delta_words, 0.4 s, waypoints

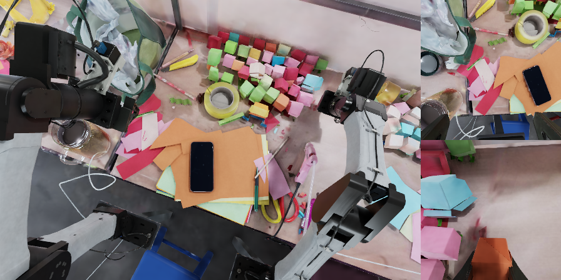R 397 693 322, 18 86 47, 93 1 -38, 31. L -205 464 213, 17 91 38, 93 -2 -37, 92. Camera 768, 0 96 27, 100 0 0

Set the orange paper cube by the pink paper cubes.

R down 46 near 7 tipnear 3 cw 1 tipleft 1 close 1 L right 0
